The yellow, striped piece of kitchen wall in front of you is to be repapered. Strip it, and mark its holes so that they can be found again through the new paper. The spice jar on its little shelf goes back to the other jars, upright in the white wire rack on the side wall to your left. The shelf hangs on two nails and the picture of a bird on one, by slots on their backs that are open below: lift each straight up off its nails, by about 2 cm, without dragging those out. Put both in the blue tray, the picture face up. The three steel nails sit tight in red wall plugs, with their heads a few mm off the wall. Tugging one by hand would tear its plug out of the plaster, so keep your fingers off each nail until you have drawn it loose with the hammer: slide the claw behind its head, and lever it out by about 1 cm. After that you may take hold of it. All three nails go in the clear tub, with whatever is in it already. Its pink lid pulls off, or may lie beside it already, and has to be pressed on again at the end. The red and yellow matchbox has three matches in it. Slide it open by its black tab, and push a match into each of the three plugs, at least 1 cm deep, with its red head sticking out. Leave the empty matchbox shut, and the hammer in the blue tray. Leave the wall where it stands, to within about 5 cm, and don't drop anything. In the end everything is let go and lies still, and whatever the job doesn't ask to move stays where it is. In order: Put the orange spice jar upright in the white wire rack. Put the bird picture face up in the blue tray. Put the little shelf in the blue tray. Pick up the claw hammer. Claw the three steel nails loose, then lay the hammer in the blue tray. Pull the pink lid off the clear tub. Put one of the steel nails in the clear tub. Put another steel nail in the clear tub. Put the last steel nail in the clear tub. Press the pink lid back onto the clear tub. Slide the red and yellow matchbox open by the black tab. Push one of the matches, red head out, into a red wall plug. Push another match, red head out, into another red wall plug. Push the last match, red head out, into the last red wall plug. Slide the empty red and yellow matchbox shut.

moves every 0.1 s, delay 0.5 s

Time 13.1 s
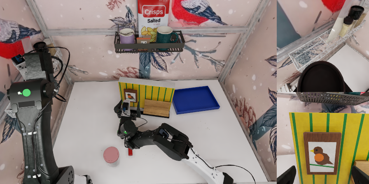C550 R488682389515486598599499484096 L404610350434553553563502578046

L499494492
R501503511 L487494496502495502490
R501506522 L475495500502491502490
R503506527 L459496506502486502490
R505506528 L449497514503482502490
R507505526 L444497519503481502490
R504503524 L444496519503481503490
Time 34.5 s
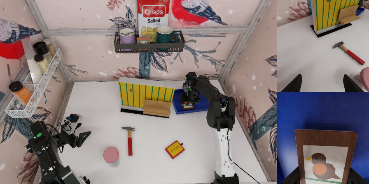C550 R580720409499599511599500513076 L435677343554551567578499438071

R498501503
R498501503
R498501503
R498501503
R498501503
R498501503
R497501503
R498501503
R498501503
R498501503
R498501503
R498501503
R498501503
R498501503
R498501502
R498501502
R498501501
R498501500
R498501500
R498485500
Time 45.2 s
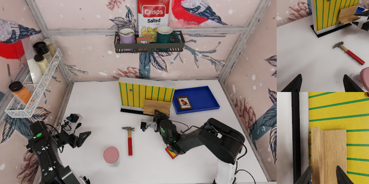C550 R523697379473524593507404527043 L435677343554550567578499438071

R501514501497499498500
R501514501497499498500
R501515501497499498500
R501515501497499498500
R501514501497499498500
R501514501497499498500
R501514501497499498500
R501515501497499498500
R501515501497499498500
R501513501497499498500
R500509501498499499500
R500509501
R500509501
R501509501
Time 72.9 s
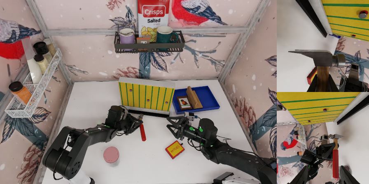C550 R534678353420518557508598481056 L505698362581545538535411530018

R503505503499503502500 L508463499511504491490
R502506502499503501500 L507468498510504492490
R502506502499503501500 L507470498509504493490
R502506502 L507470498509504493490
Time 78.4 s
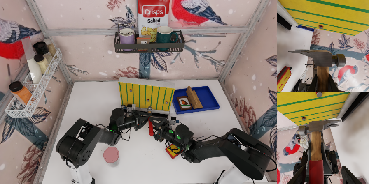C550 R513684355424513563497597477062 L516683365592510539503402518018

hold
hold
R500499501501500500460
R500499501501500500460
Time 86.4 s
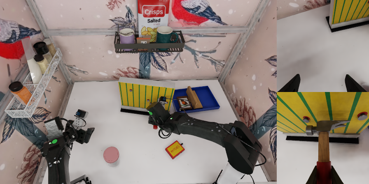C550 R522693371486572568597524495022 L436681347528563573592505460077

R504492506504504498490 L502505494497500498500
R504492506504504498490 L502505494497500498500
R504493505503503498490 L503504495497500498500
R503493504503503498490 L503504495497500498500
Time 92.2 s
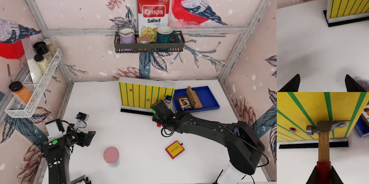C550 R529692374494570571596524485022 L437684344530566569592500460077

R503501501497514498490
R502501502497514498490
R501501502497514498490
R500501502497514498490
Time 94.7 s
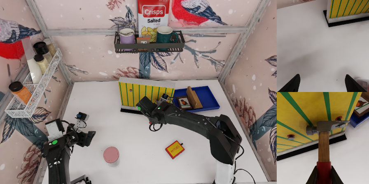C550 R524691375513576564589520458022 L437684344530566569592500460077

R474496502501490505490
R475496501501491506490
R476496501501492506490
R476497501501492506490
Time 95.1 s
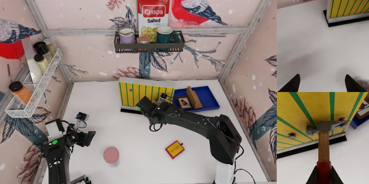C550 R524691375513576564591517462022 L437684344530566569592500460077

R476497501501493506490
R477497501500493506490
R477497501500493506490
R477497501500493506490
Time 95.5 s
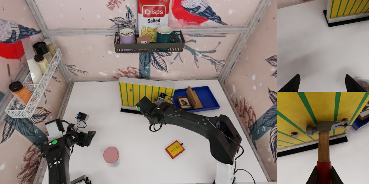C550 R523690375512575565592516465022 L437684344530566569592500460077

R477497501500493506490
R477497501500493506490
R479497500500494506490
R484498500500495506490
R489500499499496504490
R493501498499497503490
R495501498499498502490
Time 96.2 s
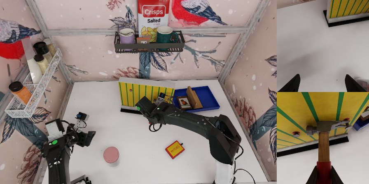C550 R522690376511575565593516466022 L437684344530566569592500460077

R495501498499498502490
R496501498499498502490
R496501498499498502490
R496501498499498502490
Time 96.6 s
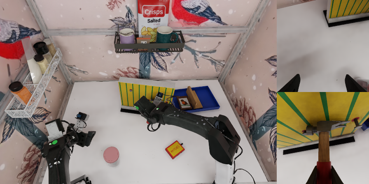C550 R519689376506574567593520469022 L437684344530566569592500460077

R496501498499498502490
R496501498499498502490
R496502498
R498502497
R500502497
R501502497
R501502497
R502502497
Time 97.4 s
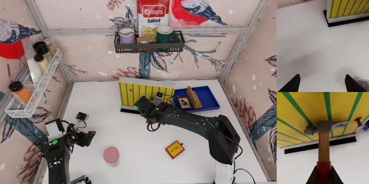C550 R518689376505574567593521470022 L437684344530566569592500460077

R502502497
R492500491500498502490
R482498485501496505490
R470497487504492510490
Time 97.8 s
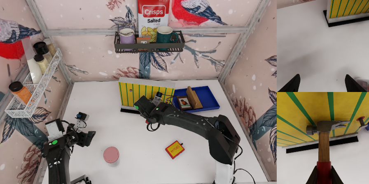C550 R517689376503574567593522471022 L437684344530566569592500460077

R464497489505490513490
R461495494507488516490
R459490499509487519490
R467488506508489516490
R475487511506491513490
R484488510504494509490
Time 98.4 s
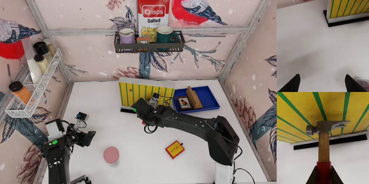C550 R510689375496572569593528476022 L437684344530566569592500460077

R491494505501496505490
R496499501499497502490
R498502499498498501490
R499502499
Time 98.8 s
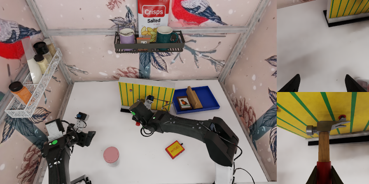C550 R500689375479565573590542489022 L437684344530566569592500460077

R499502499
R499502499
R499502499
R499502499
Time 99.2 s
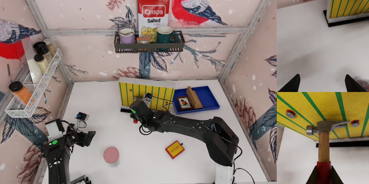C550 R497686377473561575588548493022 L437684344530566569592500460077

hold
hold
hold
hold
hold
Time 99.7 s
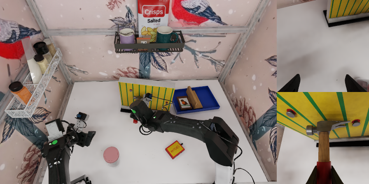C550 R496686377472561574588548493022 L437684344530566569592500460077

hold
hold
R502500501
R503500503
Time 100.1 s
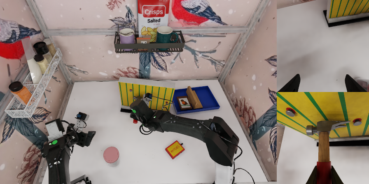C550 R496687377471562573587548494022 L437684344530566569592500460077

R505500504
R505500505
R506501503500502499490
R506502501499503499490
R507504500498504499490
R510505501498505500490
R510505501498506500490
R512505502497507500490
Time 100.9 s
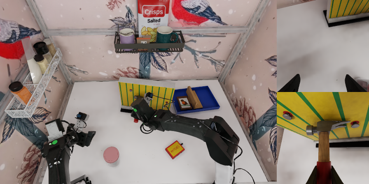C550 R498687378472562573587549493022 L437684344530566569592500460077

R513506502497507500490
R514506502497507500490
R511504501498506500490
R508503501499505499490
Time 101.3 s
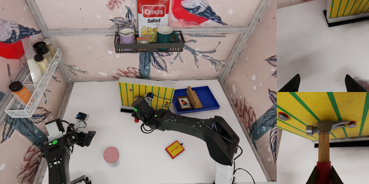C550 R499687378473563573587549491022 L437684344530566569592500460077

R508503501499504499490
R508503501499504499490
R508503501499504499490
R508503501499504499490
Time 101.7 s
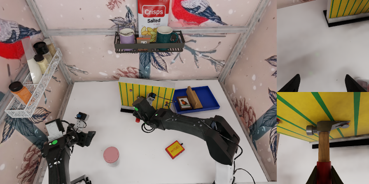C550 R501689379475565572586549486022 L437684344530566569592500460077

R508503501499504499490
R508503501499504499490
R508503501499504499490
R508503500499504499490
R508503500499504498490
R507503500500503498490
R508503500500503498490
R507503501500503498490
R507503501500503497490
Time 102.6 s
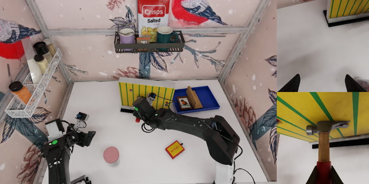C550 R501689379475565572586550485022 L437684344530566569592500460077

R507503500500503497490
R507504501500503497490
R507504501500502497490
R507503501500502497490
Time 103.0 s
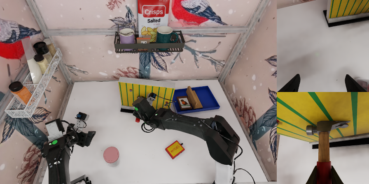C550 R501688379475565572585550484022 L437684344530566569592500460077

R507503501500502497490
R507503501500502497490
R507504501500502497490
R507503501500502497490
R507503500500502497490
R507503501500502497490
R509505500
R511506500501501497490
R513507499501500497490
R516508499501499497490
R517509499501499497490
R517508499501498498490
R516508499
R515507499499499497490
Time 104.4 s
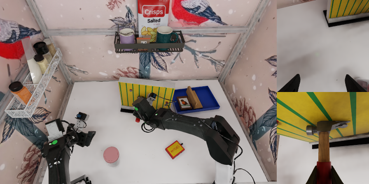C550 R501688379476565572585550484022 L437684344530566569592500460077

R513506499497503496490
R510505500496506496490
R508503501494508497490
R506503501494510497490
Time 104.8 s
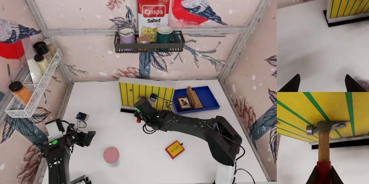C550 R502689379474563573585551487022 L437684344530566569592500460077

R504503501494511496490
R503503501495511496490
R502503501495512497490
R502503501496512497490
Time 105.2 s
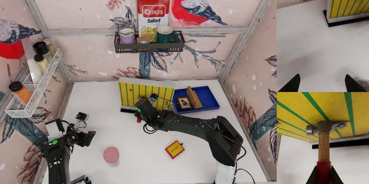C550 R502689379474564573584552486022 L437684344530566569592500460077

R501502501496511497490
R500502501496511497490
R500501501496511497490
R499501501496510497490
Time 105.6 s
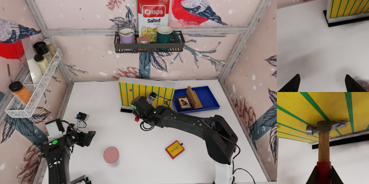C550 R501688379479568570583550476022 L437684344530566569592500460077

R501502501498508497490
R503503501499505497490
R504504501501503497490
R504504501501502497490
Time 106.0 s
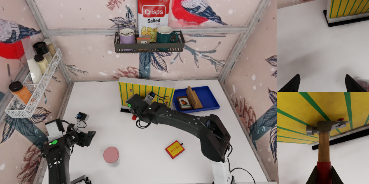C550 R499687379486572568580549465022 L437684344530566569592500460077

R503503502501501497490
R503503502501501497490
R499501502502499496490
R495500501503497496490
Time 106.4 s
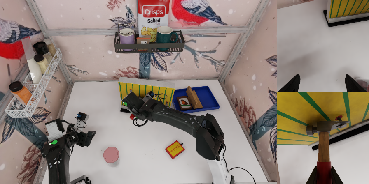C550 R498686379490574566577548458022 L437684344530566569592500460077

R491498501505494496490
R488497501506492497490
R489497502506493497490
R487496503506493498490
R485495502506492498490
R484495502506492498490
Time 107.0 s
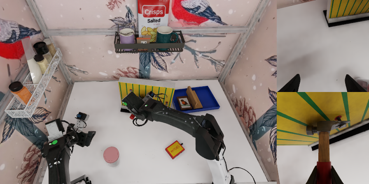C550 R498686379490575566578547458022 L437684344530566569592500460077

R483494502506491499490
R481494501506491499490
R481493501506491500490
R483494501506492500490
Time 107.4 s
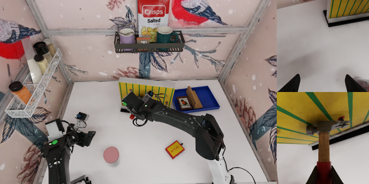C550 R497686379489574566580546461022 L437684344530566569592500460077

R485496500505493500490
R486497499504494500490
R488498499503495500490
R489498499503496500490
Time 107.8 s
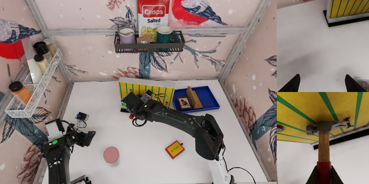C550 R496685380487573568582546466022 L437684344530566569592500460077

R489498499503496500490
R489498499503496500490
R489498499503496500490
R489498499503496500490
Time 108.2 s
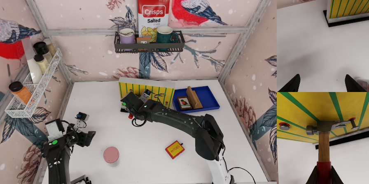C550 R494684380486571568583546469022 L437684344530566569592500460077

R490499499503496500490
R493499499502497500490
R496500499
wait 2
R500502499
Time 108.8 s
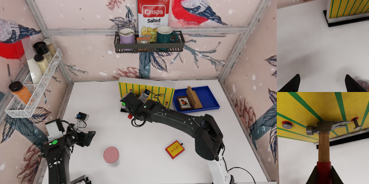C550 R493684380484570569583547471022 L437684344530566569592500460077

R500502499
R500502499
R501502499
hold
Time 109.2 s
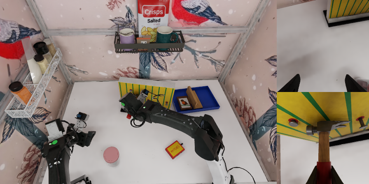C550 R491683380483569570584548473022 L437684344530566569592500460077

hold
R501502499
R501502499
R501502499
R501502499
R501502499
R494496492501499501490
R488489486502498503490
R479478488505496509490
R474468493508494514490
R474459500511494519490
R473449503512493521490
R470439503513491524490
R466432502514489526490
R473439506512490522490
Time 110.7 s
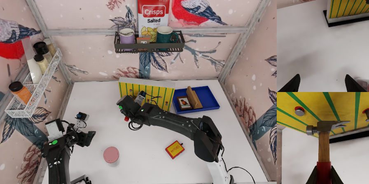C550 R487683377479568570584549477022 L437684344530566569592500460077

R481448511509492518490
R489459509506494513490
R493464506504495510490
R495467504504496509490
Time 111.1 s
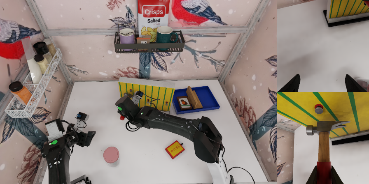C550 R480679378468558575578561486022 L437684344530566569592500460077

R495468503503496508490
R495468502503496508490
R495469502503497508490
R496469502503497508490
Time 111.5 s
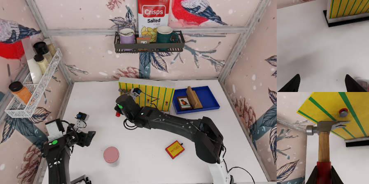C550 R475673379458550576572569494022 L437684344530566569592500460077

R496469502503497508490
R496469503503497508490
R496469502503497508490
R496468502503497508490
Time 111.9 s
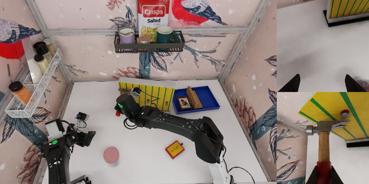C550 R475672379458549576572569495022 L437684344530566569592500460077

R496469502503497508490
R496469502503497508490
R496468502503497508490
R496469502503497508490
R496469502503497508490
R496469502503497508490
R496469502503497508490
R496469502503497508490
R496469502503498508490
R498472502503498507490
R499477500503499505490
R500485500502499503490
R500491499
R500492499
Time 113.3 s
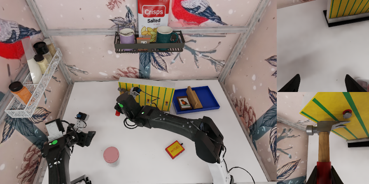C550 R474671380456549575571571496022 L437684344530566569592500460077

R500492500
R501495501
R502497503501501500490
R503496504502502500490
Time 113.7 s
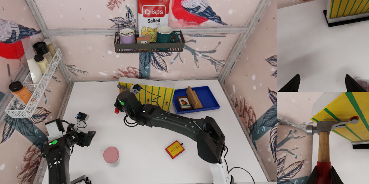C550 R474667380453545576568573498022 L437684344530566569592500460077

R504495505502502500490
R506497505501503500490
R507499505500504500490
R509501505499505501490
R509503504498505501490
R510505504496506501490
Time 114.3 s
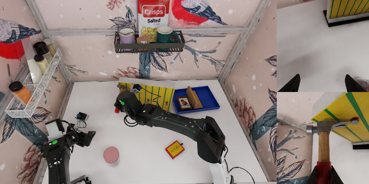C550 R474667381453545576568573498022 L437684344530566569592500460077

R511507504495506501490
R512509503495506500490
R512509502495506500490
R510508501495505500490
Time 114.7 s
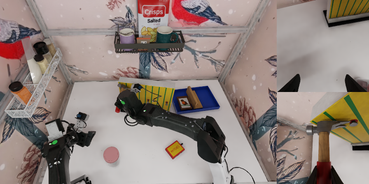C550 R474666381454545576568574498022 L437684344530566569592500460077

R510507501496505499490
R509506501497504499490
R508505501497504499490
R508506501498504499490
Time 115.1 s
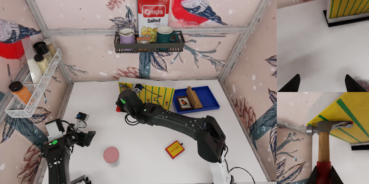C550 R476667382455546577566575494022 L437684344530566569592500460077

R508505500498504499490
R508505501498504498490
R508506501498504498490
R508505501498504498490
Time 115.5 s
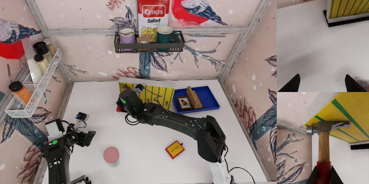C550 R476668383456547576566575492022 L437684344530566569592500460077

R508505500498504498490
R508505501498504498490
R508506501498504498490
R508505500498504498490
R508505501498504498490
R508506500498504498490
R508505500498503498490
R508506500498503498490
R508506501498504498490
R508506500498503498490
R508505501498503498490
R508506501498503498490
R508505500498503498490
R508506501498504498490
R508506501498503498490
R508506500498503498490
R511508500498503499490
R513510500497502499490
R516513500497502500490
R516514500497501500490
R513512500
R511511500
R509510501496504499490
R507508501493506499490
R505506502491508499490
R504505502490509498490
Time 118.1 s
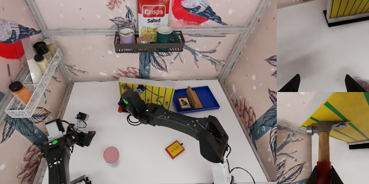C550 R478669382455547576564576492022 L437684344530566569592500460077

R503505503491510498490
R504506503491511497490
R504509504491512496490
R505515504490512495490
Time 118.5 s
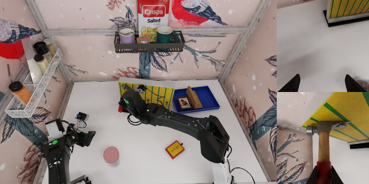C550 R478668382454547575563577490022 L437684344530566569592500460077

R505517503490513495490
R504516503490512495490
R503516503490512496490
R503516503490512495490
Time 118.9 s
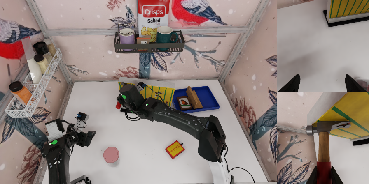C550 R477663383455551573559578482022 L437684344530566569592500460077

R506523502491510494490
R508529502493508492490
R511533501494507491490
R509532501495506492490
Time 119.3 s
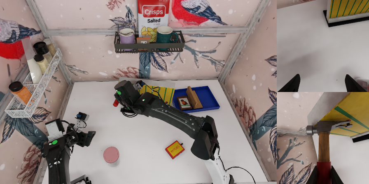C550 R475660383459556572557577472022 L437684344530566569592500460077

R507530502495505492490
R506529502496504493490
R502526501498502492490
R499523501500501492490
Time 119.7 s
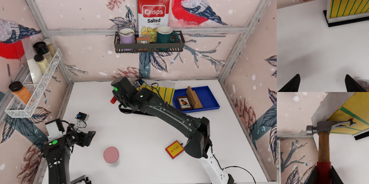C550 R474657383462558572554577466022 L437684344530566569592500460077

R496520501502499492490
R492518500503498492490
R489515500505497492490
R488514500505496493490
